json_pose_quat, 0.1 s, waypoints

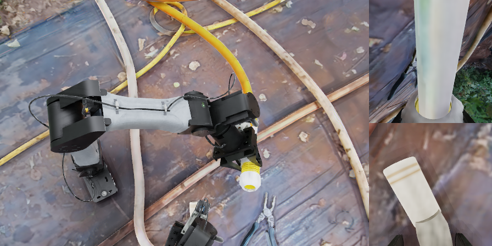R 166 -86 15, 30 27 -92, 66 -75 -1, 51. L 363 -11 131, 29 -69 -67, 78 -23 58, 47. Camera 150 -75 1003, 13 25 -96, 89 -45 0
{"right": {"position": [0.166, -0.086, 0.015], "rotation": [0.075, -0.917, -0.343, -0.191], "gripper": 0.051}, "left": {"position": [0.363, -0.011, 0.131], "rotation": [0.405, 0.781, 0.472, -0.057], "gripper": 0.047}}

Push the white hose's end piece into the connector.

{"right": {"position": [0.167, -0.087, 0.015], "rotation": [0.076, -0.917, -0.338, -0.198], "gripper": 0.050}, "left": {"position": [0.361, -0.005, 0.125], "rotation": [0.396, 0.777, 0.486, -0.064], "gripper": 0.000}}
